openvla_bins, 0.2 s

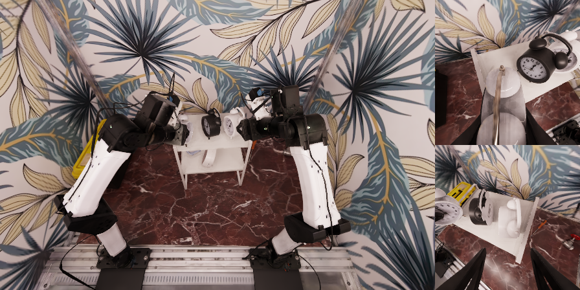R 104 -65 633, -44 -10 89, 87 -28 40, 68. L -130 -45 644, 28 -10 95, 95 18 -26, 44. Camera 889, 1 -62 -78

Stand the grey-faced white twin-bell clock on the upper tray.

128 128 128 128 128 128 193 130 124 138 127 127 128 65
